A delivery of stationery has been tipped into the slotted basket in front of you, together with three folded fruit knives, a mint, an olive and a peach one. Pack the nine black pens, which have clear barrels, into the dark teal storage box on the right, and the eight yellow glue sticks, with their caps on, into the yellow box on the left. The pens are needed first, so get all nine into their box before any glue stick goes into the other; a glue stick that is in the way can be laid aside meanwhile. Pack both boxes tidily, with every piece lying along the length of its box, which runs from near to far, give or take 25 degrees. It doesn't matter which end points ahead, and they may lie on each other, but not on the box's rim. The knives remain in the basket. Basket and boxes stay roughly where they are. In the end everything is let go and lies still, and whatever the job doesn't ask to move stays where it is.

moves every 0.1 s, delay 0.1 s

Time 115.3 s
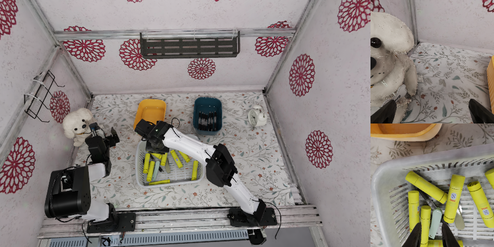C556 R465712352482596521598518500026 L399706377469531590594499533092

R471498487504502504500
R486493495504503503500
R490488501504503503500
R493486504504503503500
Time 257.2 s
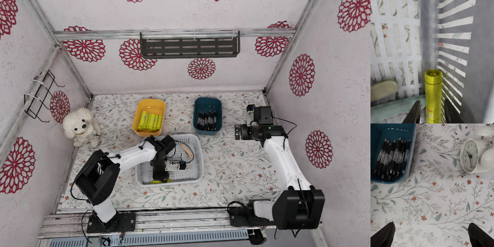C556 R572692369497583556600500505091 L478729323514596477508476403030

L502507502
L502507502
L501507502
L501506502
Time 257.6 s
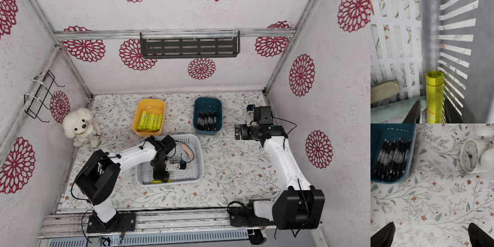C556 R572692369497583556600500505091 L479729323514596477508476403030

L501503501
hold
hold
hold
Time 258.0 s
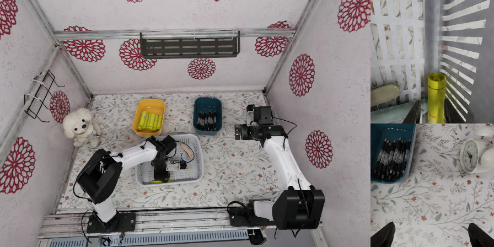C556 R572692369497583556600500505091 L479731324514596477510475404030

hold
L500503500
L501505501
L501507500
L501508500
L501508499
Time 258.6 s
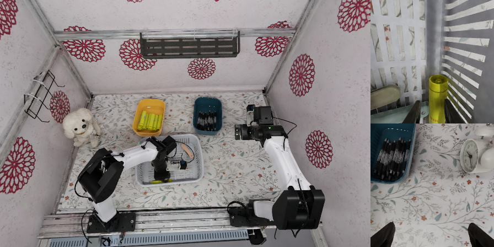C556 R572692369497583556600500505091 L479732324514596477510475404030

L501508500
L500510500
L499512500
L498512501
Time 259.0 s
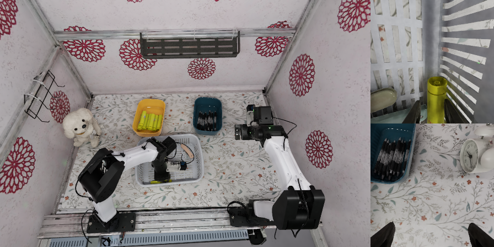C556 R572692369497583556600500505091 L479733323515596475510474404030

L498510503
L499504504
L499502504
L498501503
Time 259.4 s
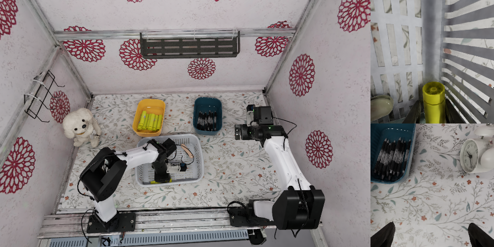C556 R572692369497583556600500505091 L479736322515596475510474404030

L498501503
L498501503
L498501502
L498501502
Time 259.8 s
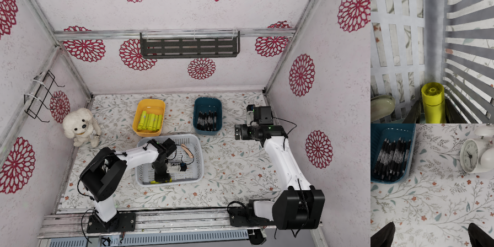C556 R572692369497583556600500505091 L479736323515596476510475404030

L499500501
hold
hold
L499500500500500501483
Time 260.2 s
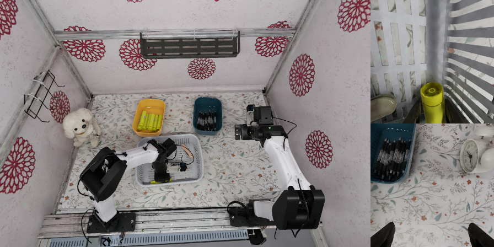C556 R572692369497583556600500505091 L479736323515596477510475404030

L500500500500500501483
L500500500499500501488
L500500500499500500490
L500500500499500500490
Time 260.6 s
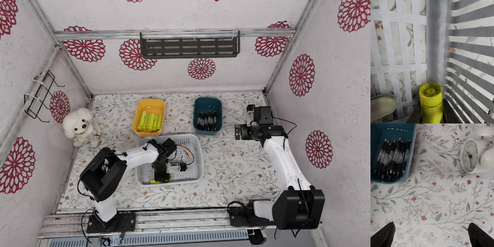C556 R572692369497583556600500505091 L479736323514596477510475404025

L500500499499500500490
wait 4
L496490499498500502490
L492480499496501504490
L494466502496497503490
L498457507497494502490
L498447507500488500490
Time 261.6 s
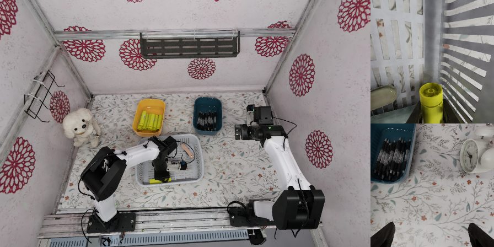C556 R572692369497583556600500505091 L479731324511596473511472405025

L498438504502484498490
L497437511503481496490
L498439521504479495490
L495454541503474495490
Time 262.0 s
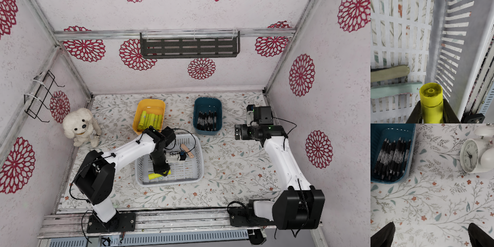C556 R572692369497583556600500505091 L479716328515596477524474406025

L492467554502471495490
L488479567501467495490
L488488575500465496490
L488492578500464495490
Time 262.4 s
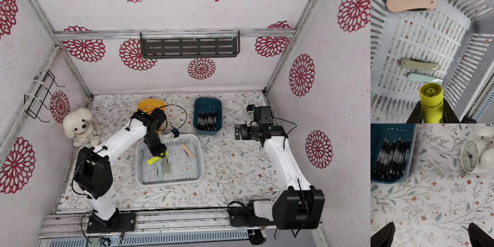C556 R572692369497583556600500505091 L475707348523596487550477417025

L489492580501464495490
L487495576500464496490
L486497574499464496490
L491495591507465492490
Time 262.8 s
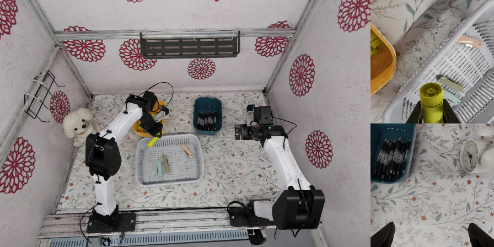C556 R572692369497583556600500505091 L468708374528596497577476440025

L496491609517466489490
L494494595518469489490
L490498573515472490490
L489508543507476494490
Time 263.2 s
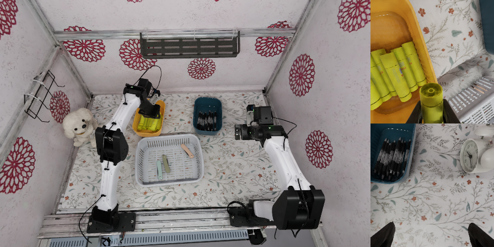C556 R572692369497583556600500505091 L464711402532593516591475466024

L491514532503480496490
L497520527502485498490
L501525524502489499490
L501523521503492499490
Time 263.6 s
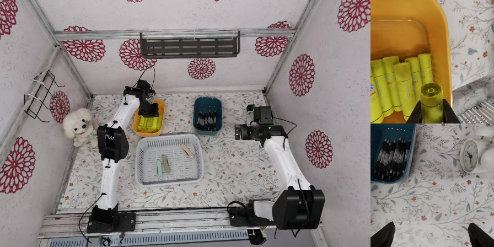C556 R572692369497583556600500505091 L462719408531593519595472483024

L500519517504495499490
L500513512504497499490
L499513507503498500490
L499510506503498500490
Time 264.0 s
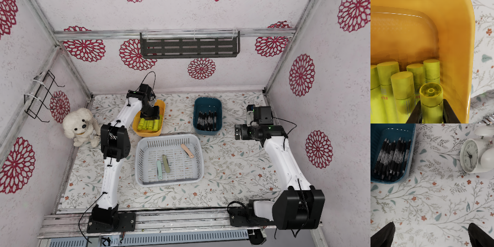C556 R572692369497583556600500505091 L462727410530594518595472488024

L499506507503499500490
L500499509505499500490
L500498509505499500490
L499498509504499500514
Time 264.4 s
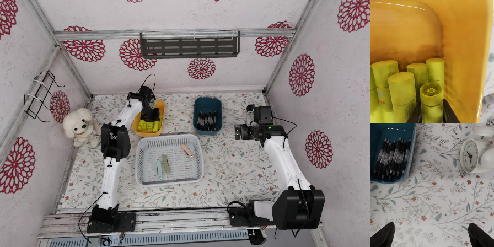C556 R572692369497583556600500505091 L461730409530594517595472489024

L499498509504499500507
L499498509504499500500
L496499508504499501500
L497499506503499501500
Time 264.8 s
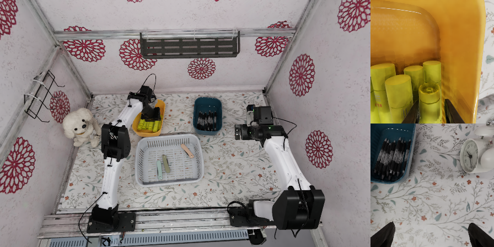C556 R572692369497583556600500505091 L462729410530594519595472488031

L497499503
L497499501
L497499501
L497499500
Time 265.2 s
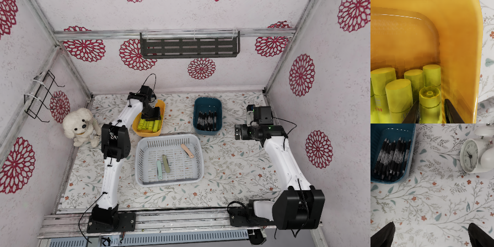C556 R572692369497583556600500505091 L462729411530593520595472488031

L497499500
L497499500
L497499500
L497499500
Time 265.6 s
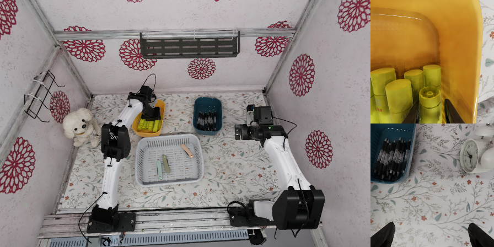C556 R572692369497583556600500505091 L462729411530593521595472488031

L497499500
L497499500
L497499500
L498499500
L498499500
L497499500
L498499500
L498499500
L498499500
L498499500
L498499500
L498499500
L498499500
L498499500
L498499500
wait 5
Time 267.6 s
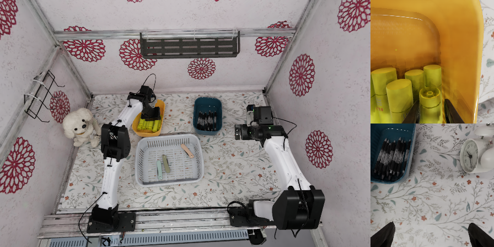C556 R572692369497583556600500505091 L462729411529593521595473488031

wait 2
L502499500
L502499500
L499488495498500500500
L497478490496500501500
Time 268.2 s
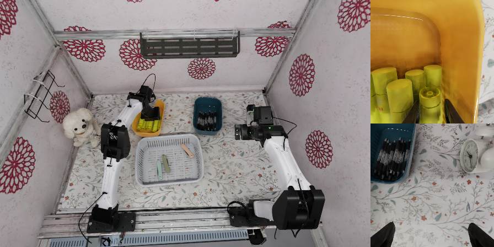C556 R572692369497583556600500505091 L461729411529593521596473488031

L496456494501499501500
L499441500507499499500
L505432506515499499500
L511422512522499498500
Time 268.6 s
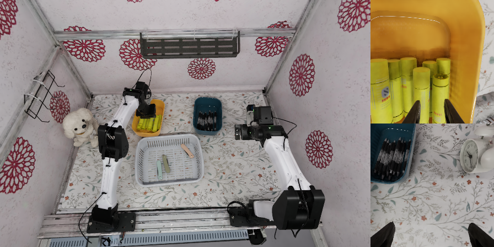C556 R572692369497583556600500505091 L455721411523595521597478492031

L501429496522499500508
L491444477519498501508
L478465450513497504521
L469473441513496505517
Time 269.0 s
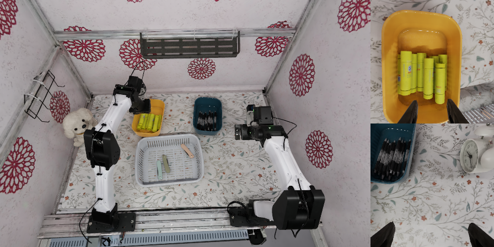C556 R572692369497583556600500505091 L449703404515592535599486494041

L464476437514496505525
L464476438516497505517
L469476447517498504522
L474479453516500504514
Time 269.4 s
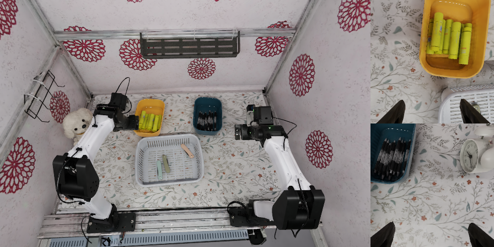C556 R572692369497583556600500505091 L433698377503591541600496503073

L482483466515501502514
L489488475512502501508
L498492489509503500506
L505494498507504499500
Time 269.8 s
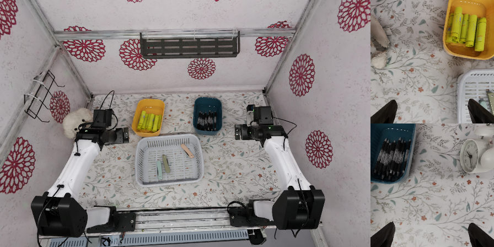C556 R572692369497583556600500505091 L423693361495586551600501509091

L510497504506505498500
L512498506505506497500
L513497507505506497500
L513496508505506497500
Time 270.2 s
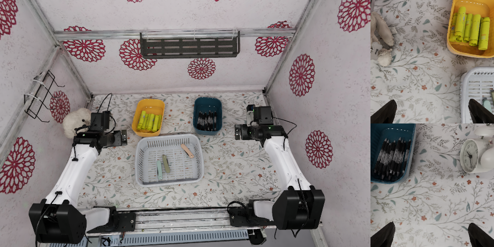C556 R572692369497583556600500505091 L421692359493585552599502510092

L514496508505506497500
L514496508505506497500
L513497507504506497500
L511498505503504497500
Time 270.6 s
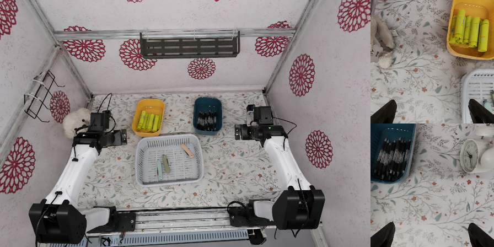C556 R572692369497583556600500505091 L421692360493584554600502509092

L509499503502503498500
L506499501
L502500500
hold
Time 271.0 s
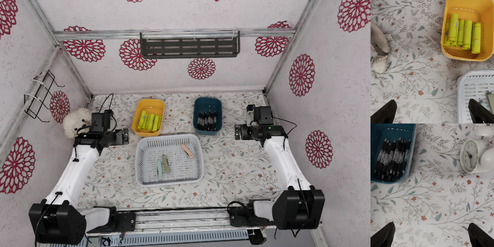C556 R572692369497583556600500505092 L424691362496583556600500506092

hold
hold
hold
hold
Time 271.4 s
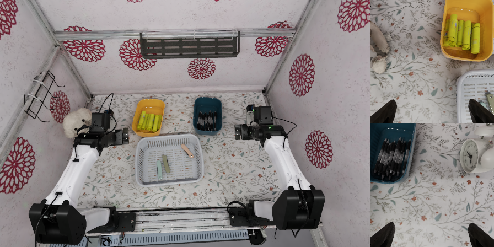C556 R572692369497583556600500505092 L424691362497583556600500506092

hold
hold
hold
hold
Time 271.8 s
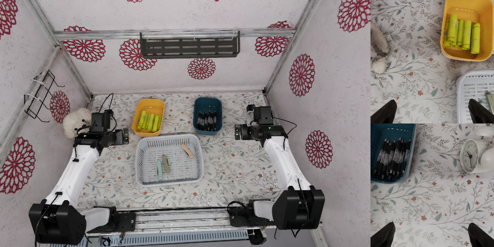C556 R572692369497583556600500505092 L424691362497583556600500506092

hold
hold
hold
hold
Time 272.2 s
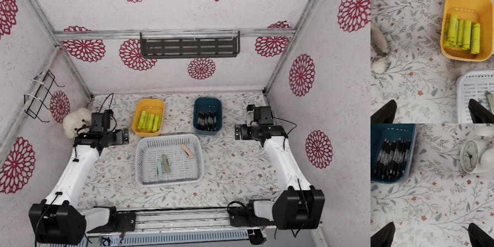C556 R572692369497583556600500505092 L424691362497583556600500506092

done
